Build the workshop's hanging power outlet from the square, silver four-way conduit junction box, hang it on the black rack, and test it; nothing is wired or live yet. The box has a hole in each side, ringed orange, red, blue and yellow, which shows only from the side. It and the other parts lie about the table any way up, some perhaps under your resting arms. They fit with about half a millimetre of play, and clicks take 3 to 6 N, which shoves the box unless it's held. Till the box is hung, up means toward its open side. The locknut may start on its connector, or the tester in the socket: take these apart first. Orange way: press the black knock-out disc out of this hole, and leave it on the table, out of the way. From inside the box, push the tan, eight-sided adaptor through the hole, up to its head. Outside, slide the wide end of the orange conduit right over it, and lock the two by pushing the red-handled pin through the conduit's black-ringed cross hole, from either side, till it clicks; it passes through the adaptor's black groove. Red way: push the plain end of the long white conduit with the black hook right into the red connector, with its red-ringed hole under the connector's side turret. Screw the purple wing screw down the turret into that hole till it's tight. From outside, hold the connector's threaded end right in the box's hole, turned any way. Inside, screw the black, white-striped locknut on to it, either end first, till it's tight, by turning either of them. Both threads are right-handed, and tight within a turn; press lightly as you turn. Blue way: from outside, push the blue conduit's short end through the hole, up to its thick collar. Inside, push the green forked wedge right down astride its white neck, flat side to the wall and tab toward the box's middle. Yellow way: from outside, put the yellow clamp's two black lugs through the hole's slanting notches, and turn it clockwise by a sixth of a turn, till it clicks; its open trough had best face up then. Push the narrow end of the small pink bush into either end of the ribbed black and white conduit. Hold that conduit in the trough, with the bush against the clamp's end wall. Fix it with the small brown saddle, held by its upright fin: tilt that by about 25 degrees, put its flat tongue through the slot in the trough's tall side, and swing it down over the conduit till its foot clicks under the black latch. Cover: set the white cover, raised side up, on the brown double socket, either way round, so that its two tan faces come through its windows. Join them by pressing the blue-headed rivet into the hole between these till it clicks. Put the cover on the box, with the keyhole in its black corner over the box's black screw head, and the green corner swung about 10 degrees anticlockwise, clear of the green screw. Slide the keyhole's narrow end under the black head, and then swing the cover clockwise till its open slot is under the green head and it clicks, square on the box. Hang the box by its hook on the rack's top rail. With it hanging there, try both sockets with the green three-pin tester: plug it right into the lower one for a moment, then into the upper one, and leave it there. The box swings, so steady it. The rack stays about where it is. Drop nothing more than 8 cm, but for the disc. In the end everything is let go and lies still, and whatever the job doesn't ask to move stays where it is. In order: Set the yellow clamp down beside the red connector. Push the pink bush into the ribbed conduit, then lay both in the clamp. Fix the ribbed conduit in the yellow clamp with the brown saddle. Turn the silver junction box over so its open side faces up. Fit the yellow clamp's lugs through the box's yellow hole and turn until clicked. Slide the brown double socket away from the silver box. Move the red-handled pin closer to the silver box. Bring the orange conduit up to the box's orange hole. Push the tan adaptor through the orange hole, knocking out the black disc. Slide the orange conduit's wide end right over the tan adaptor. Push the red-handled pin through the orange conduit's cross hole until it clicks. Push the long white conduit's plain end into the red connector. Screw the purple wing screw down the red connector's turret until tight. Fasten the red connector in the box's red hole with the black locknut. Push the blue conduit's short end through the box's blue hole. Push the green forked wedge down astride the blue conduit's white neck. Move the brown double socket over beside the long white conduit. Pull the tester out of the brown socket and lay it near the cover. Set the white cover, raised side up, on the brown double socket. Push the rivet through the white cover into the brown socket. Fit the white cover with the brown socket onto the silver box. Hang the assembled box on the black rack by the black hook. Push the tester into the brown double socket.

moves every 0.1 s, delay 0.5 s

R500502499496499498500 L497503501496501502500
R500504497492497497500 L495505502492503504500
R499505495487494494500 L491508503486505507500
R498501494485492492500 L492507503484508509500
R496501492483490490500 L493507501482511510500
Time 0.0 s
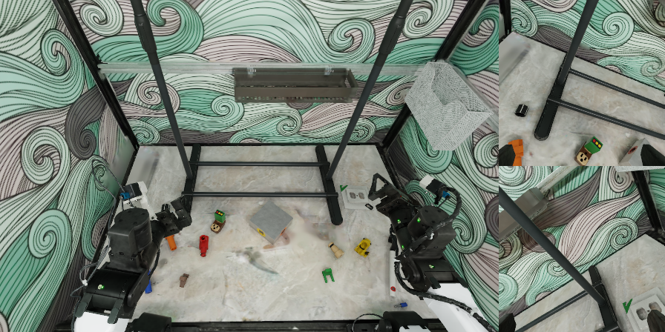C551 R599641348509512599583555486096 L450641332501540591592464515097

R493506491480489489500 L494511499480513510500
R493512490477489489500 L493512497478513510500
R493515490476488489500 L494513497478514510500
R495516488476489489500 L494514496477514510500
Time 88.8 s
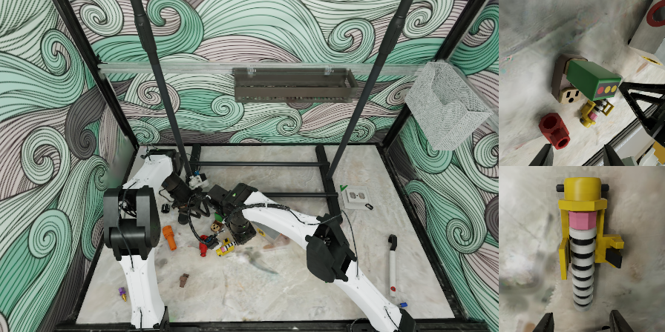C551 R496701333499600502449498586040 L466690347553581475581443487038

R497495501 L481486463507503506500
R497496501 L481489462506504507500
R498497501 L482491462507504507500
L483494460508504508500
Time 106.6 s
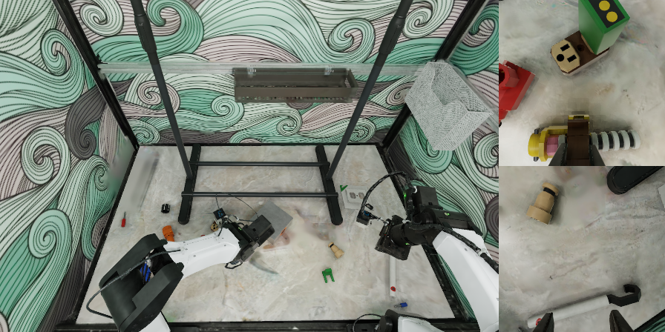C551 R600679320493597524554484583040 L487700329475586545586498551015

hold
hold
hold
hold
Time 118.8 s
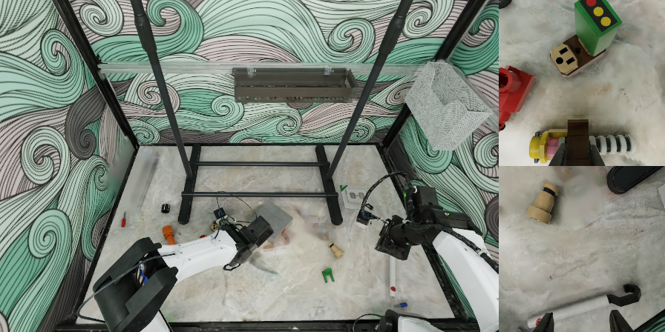C551 R600679320493597524554484583040 L486699329477585547588498547015

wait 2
L500500500500501499490
L501501500
L501501499499501499490
L502502499
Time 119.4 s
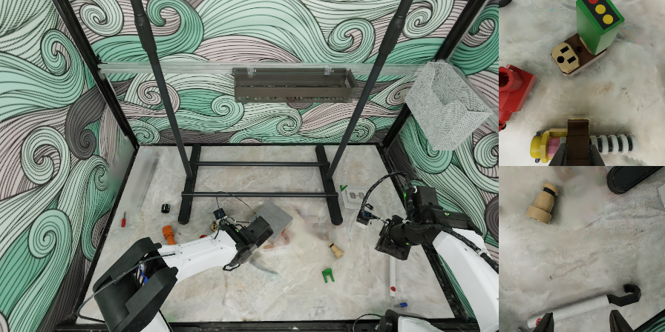C551 R600679320493597524554484583040 L486699328477585547588498547015

L502502499498501499490
L502502499
L503503497
L504503495498501499490
L504503495
L503504495
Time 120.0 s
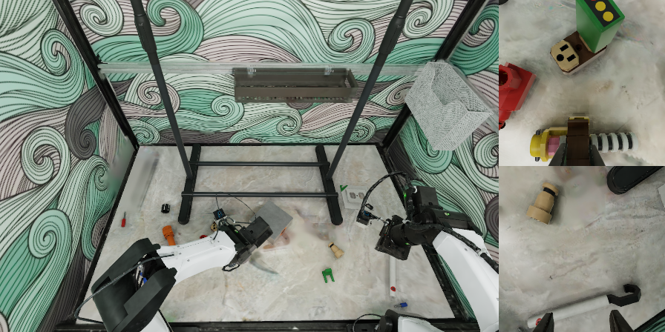C551 R600679320493597524554484583040 L486699328478586547588497547015

L504504494
L503504494
L503503495
L502503496
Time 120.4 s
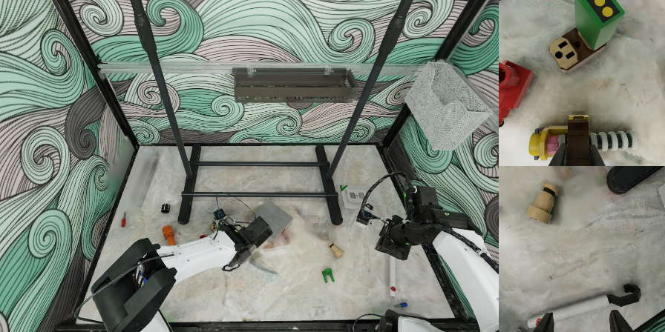C551 R600679320493597524554484583040 L487699328479586546588497547015

L502502497
L503502497
L503502497
L502502497
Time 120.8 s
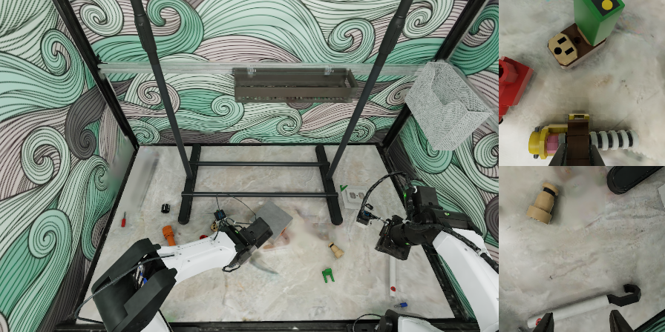C551 R600679320493597524554484583040 L487700327479587545589497546015

L501502498
L500502499
L499502499
L499502499
L499502499
L499502499
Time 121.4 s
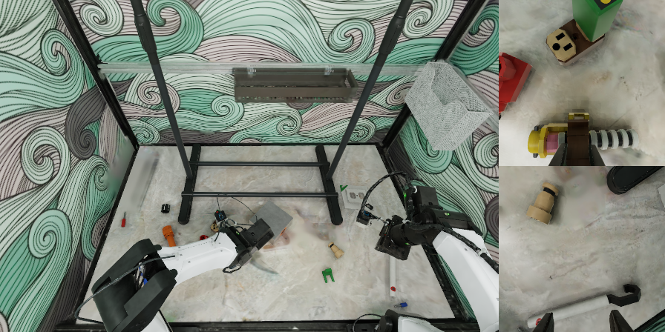C551 R600679320493597524554484583040 L488700326480587545589497546015

L499502499
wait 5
L499499501
L498498503500501502490
L498497504501501503490
L497495506502501503490
L497495506502501503490
L497495506502501503490
L497495506502501503490
L497495506502501503490
L498495505502501502490
L500496504
L501496503
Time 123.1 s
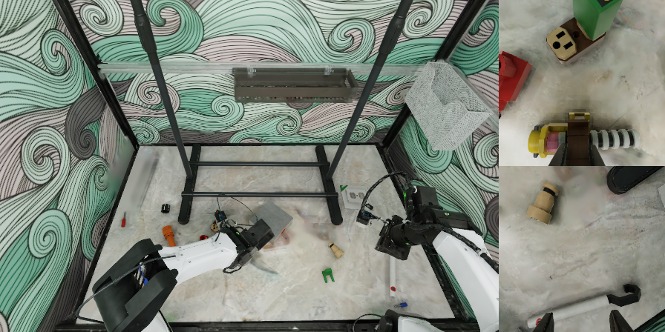C551 R600679320493597524554484583040 L488700326480587545589497546015

L502497503
L502497502
L501498501
hold
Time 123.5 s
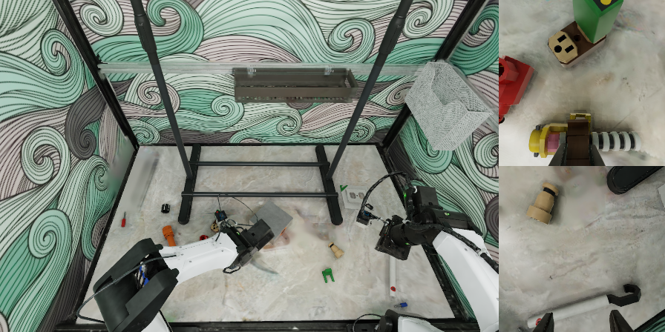C551 R600679320493597524554484583040 L487700326478586546589499545015

hold
L499499501
L498499502
L498499502501501499490
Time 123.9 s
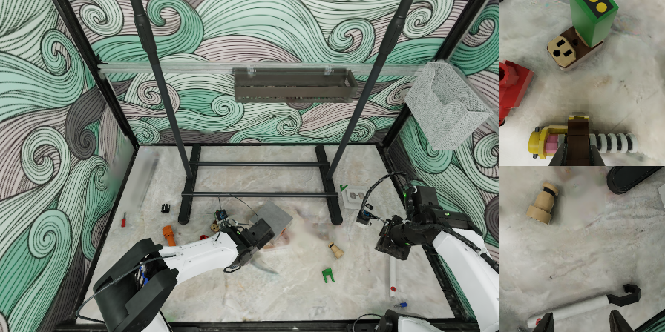C551 R600679320493597524554484583040 L487699327478585547590499544015

L498498502502502499490
L499498502502503499490
L498498501502503499490
L497499501
L497500500
L498500500
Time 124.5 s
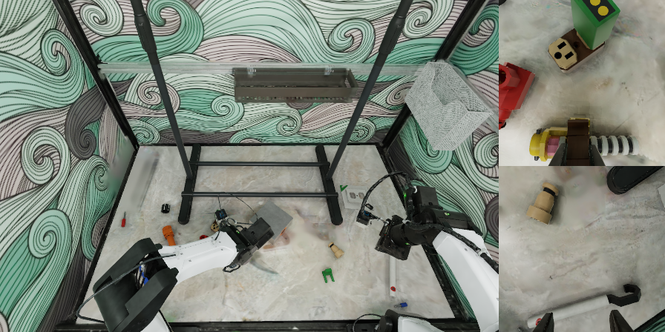C551 R600679320493597524554484583040 L487699328477585547590500544015

L498501499
L498500499
L498500499
hold
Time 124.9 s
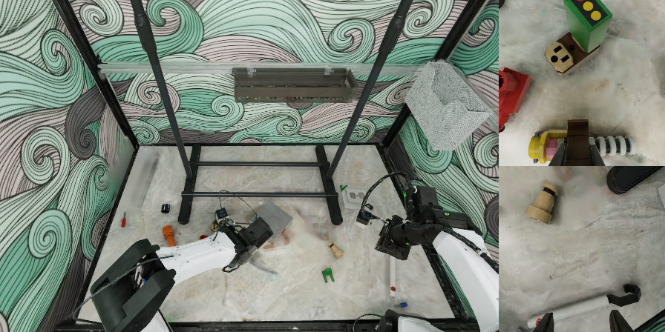C551 R600679320493597524554484583040 L487699328479585548591499542015

hold
hold
hold
L501501500499500499490
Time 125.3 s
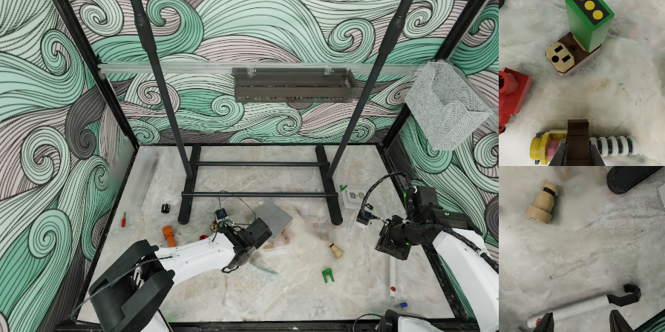C551 R600679320493597524554484583040 L486699328479585548591499541015

L502501500
L502501499
L502500499
L502501499
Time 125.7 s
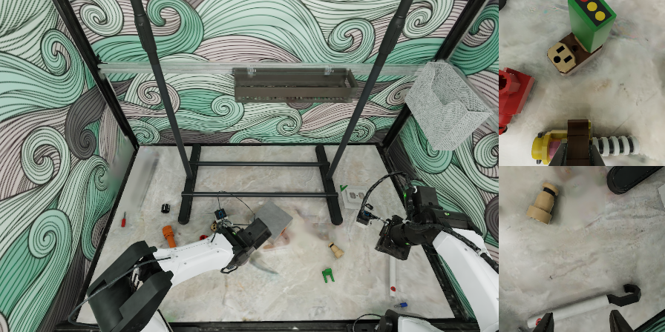C551 R600679320493597524554484583040 L486699328479585549591498541015

L502501499
L502501499
L502501499
L502501499
L502500499
L502500499
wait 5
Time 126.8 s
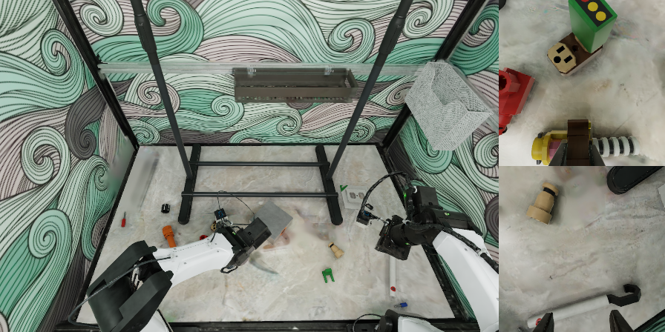C551 R600679320493597524554484583040 L486699328480585548591498542015

L501499501
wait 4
L503500499500501499490
L504501498499502499490
L504502497
L503502496498502499490
L503503495
L504503493
L504504492498501499490
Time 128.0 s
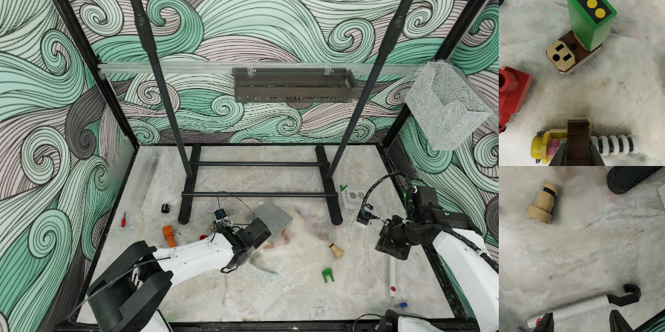C551 R600679320493597524554484583040 L486699328480586548591498541015

L503505491
L502504493
L500504494
L500504495
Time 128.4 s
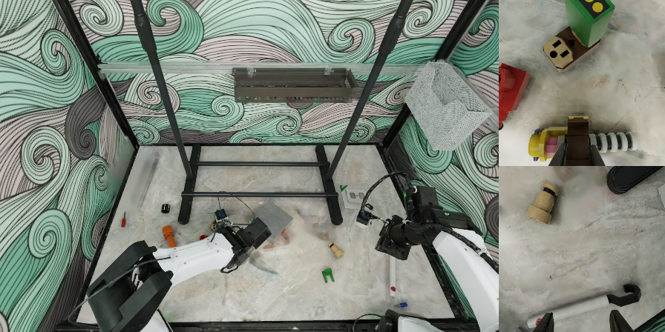C551 R600679320493597524554484583040 L487699327481586547591497541015

L499504495
L499504495
L499504495
L498503496
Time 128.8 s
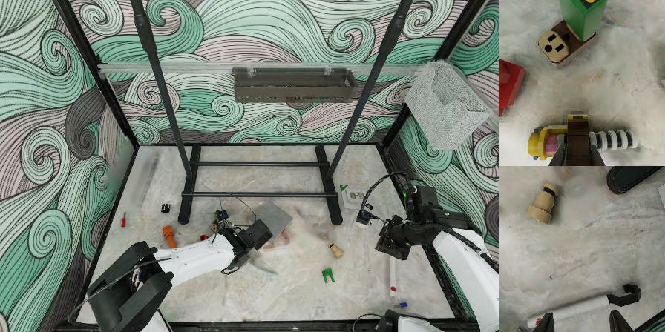C551 R600679320493597524554484583040 L488700326483587547592497539015

L498502498
L498501499
hold
L499502499494500499490
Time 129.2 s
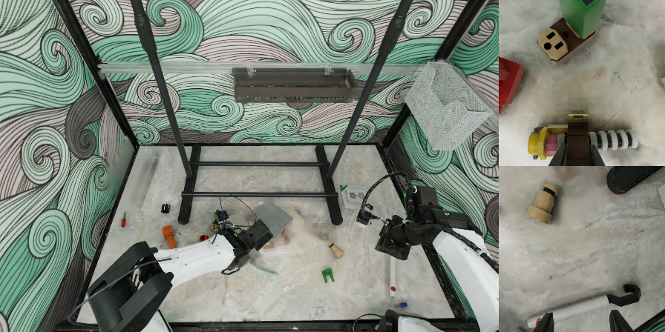C551 R600679320493597524554484583040 L489700326483587546592497540015

L500502499489500497490
L501503498486501496490
L501503499484501495490
L501503499484502496490
L501504500484503496490
L500506499481503496490
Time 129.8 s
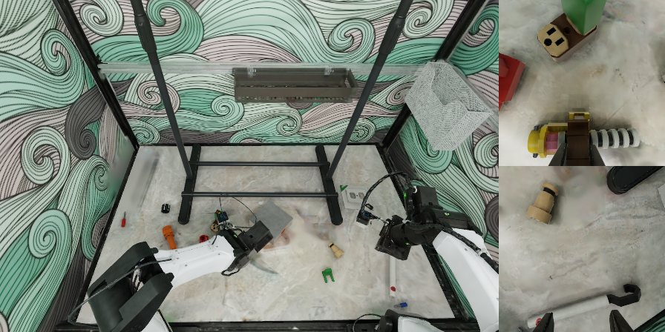C551 R600679320493597524554484583040 L489700325483587546592496540015

L499507498478503495490
L498508496480503496490
L498510493483504497490
L497511491486504499490
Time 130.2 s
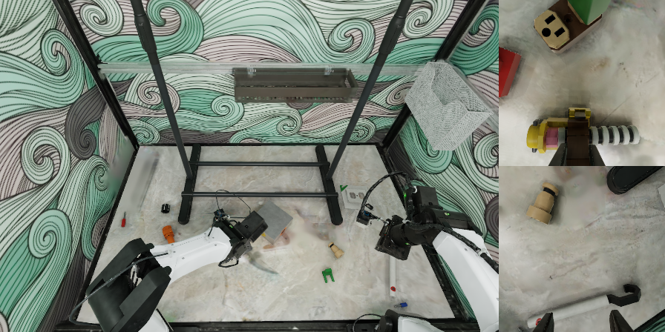C551 R600679320493597524554484583040 L489701325489594534591495542015

L496511491487503500490
L495510492488502501490
L494511492488502501490
L493512491487502502490
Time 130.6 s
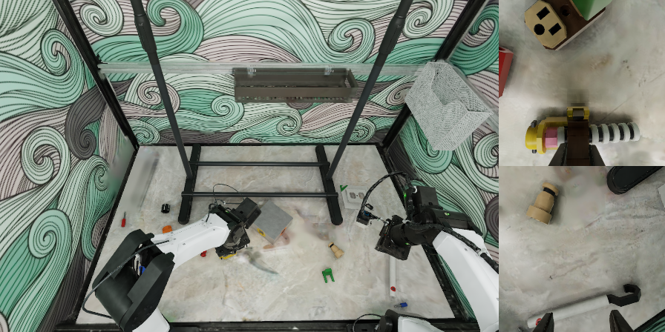C551 R600679320493597524554484583040 L488701326495598520590496543015

L492514490486502502490
L493513490488502502490
L493513490490502503490
L494509493493502502490
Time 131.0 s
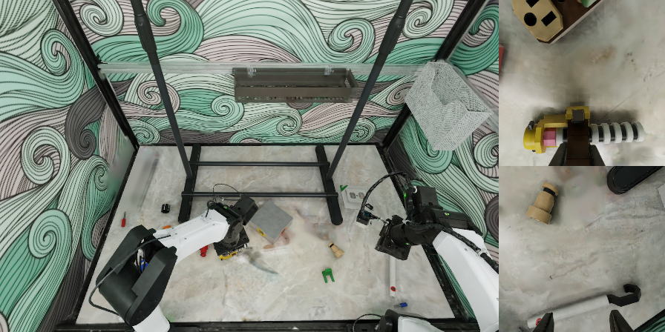C551 R600679320493597524554484583040 L489702326499599512591496542015

L496506496494502502490
L497502499496502501490
L499499501498502500490
L499499501
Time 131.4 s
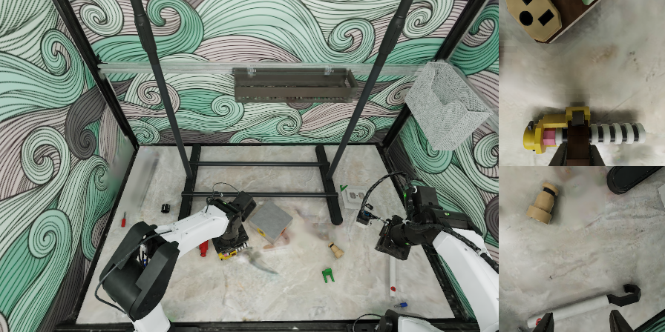C551 R600679320493597524554484583040 L489703326501600507591497542015

L499499501
L499499501
L499499501
L499499501
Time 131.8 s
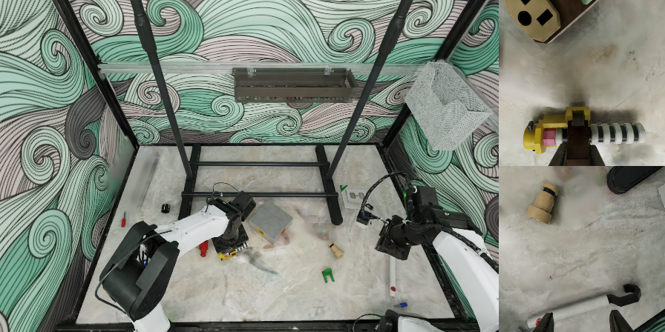C551 R600679320493597524554484583040 L489703326501600507591496541015

L499500502
hold
hold
hold
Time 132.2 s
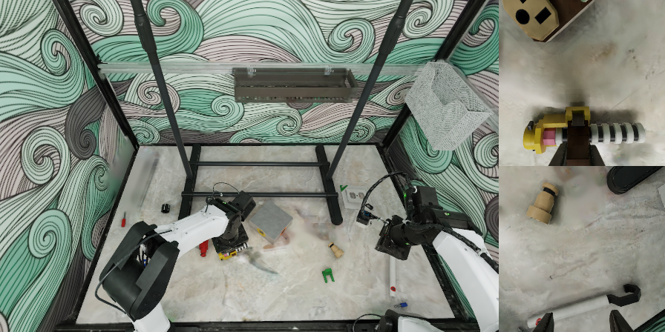C551 R600679320493597524554484583040 L489703326501600506591496541015

hold
hold
L500500500
hold
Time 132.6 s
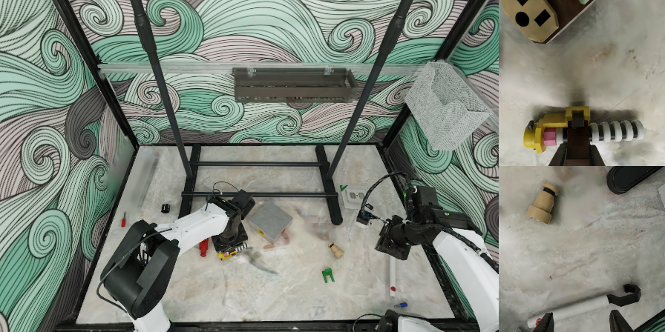C551 R600679320493597524554484583040 L489702326501600504592497540015

L500499500
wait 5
L499489499
L499479499
L491474493501502500490
L482473486501504499490
L470478477501507499490
L462487469499510501490
L468496470497510502490
L470503471497512502490
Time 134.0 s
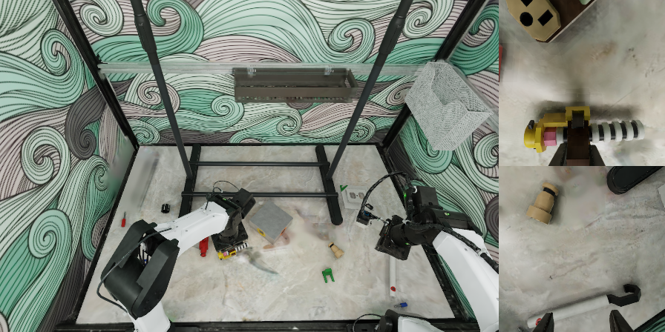C551 R600679320493597524554484583040 L488700326501600504592498540015

L469508472498512500490
L471509474499511500490
L478514480500510499490
L486521486501510499490
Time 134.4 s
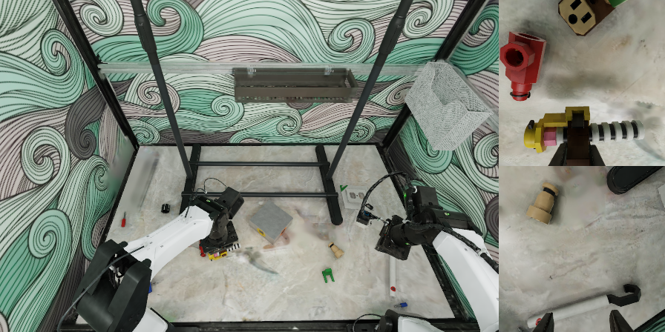C551 R600679320493597524554484583040 L480693321502600506593496536015

L492524491501507499490
L497521497502505498490
L502511504504503497490
L503507505503502497490
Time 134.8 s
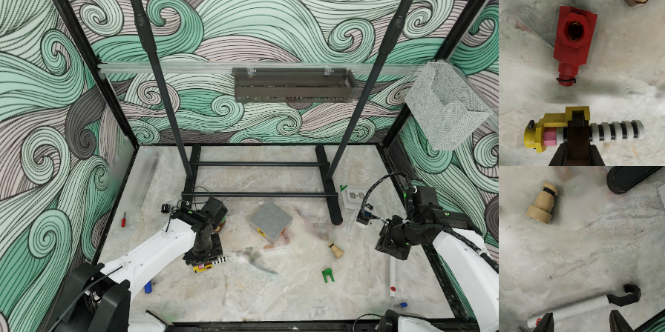C551 R600679320493597524554484583040 L471695312500600503596499528015

L503505502502502498490
L502504500
L501504499
L501504498
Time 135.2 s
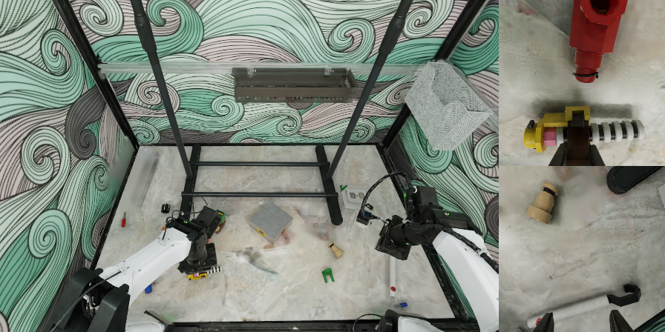C551 R600679320493597524554484583040 L467701309500600501597500522015

L500504498500501499524
L500503498500500499524
L500501500500500499519
hold
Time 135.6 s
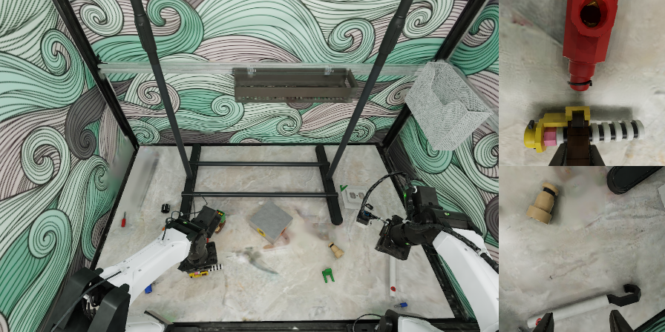C551 R600679320493597524554484583040 L468701310501600504598498522015

hold
hold
hold
hold
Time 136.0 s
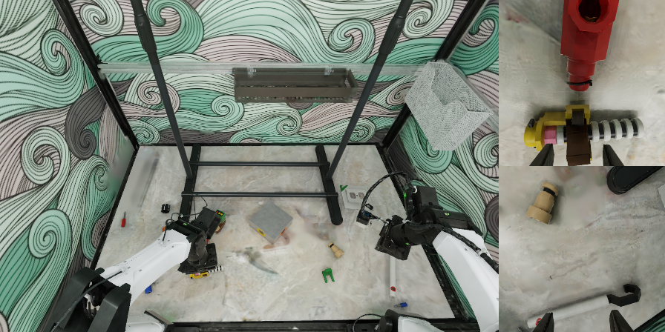C551 R600679320493597524554484583040 L468702309502600503598498521037

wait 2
L500491499
L500482499
L502473499502502501500
L504467501503504501500
L507476503505508503500
L507487503506512506500
L508495505509516508500
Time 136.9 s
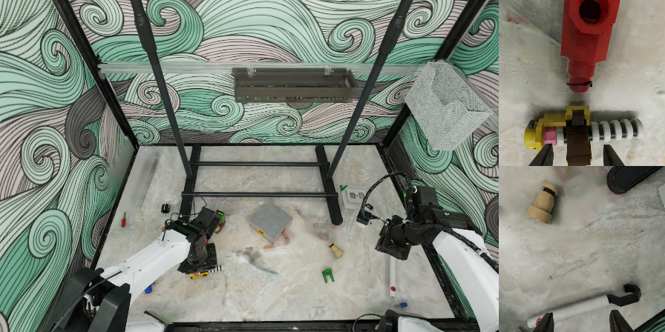C551 R600679320493597524554484583040 L467702309502600503598498521038

L509497509512518509500
L511497513515519509500
L511498514516520509500
L511499515517519509500
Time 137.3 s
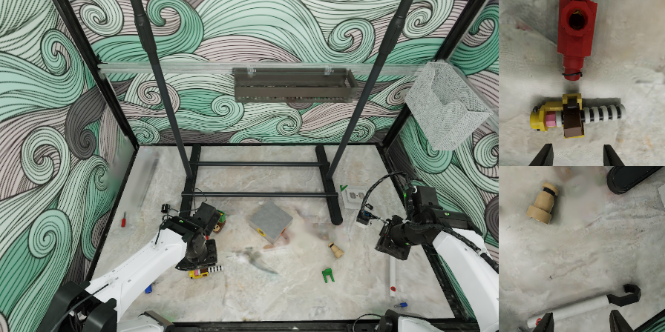C551 R600679320493597524554484583040 L469695310503600507599496517038

L512499516517520509500
L513498517518520509500
L514497519518520509500
L514496519519520509496
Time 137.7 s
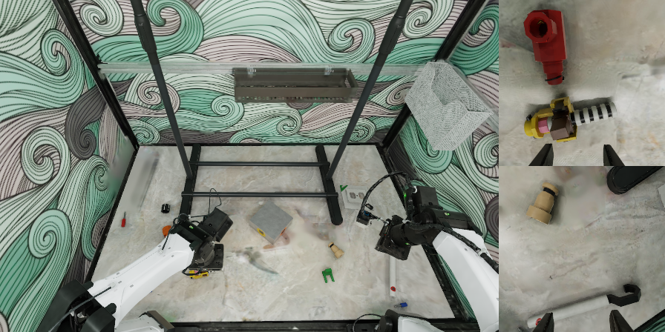C551 R600679320493597524554484583040 L473695311498599516600503498038

L514496519519520508500
L515496518519520508500
L516495519519520508500
L518493520519520507500
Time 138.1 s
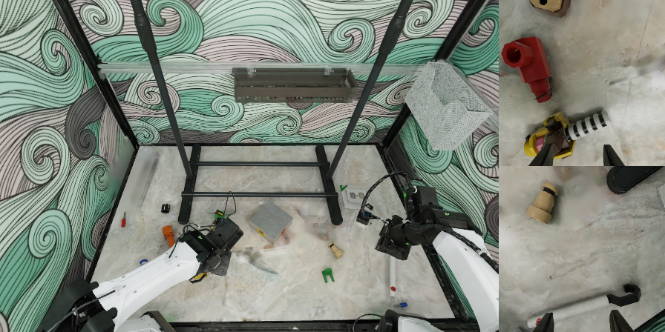C551 R600679320493597524554484583040 L476696313494596529597513478038

L519493520519520507500
L519493519519520507500
L520493518519521507500
L520493518520521507500
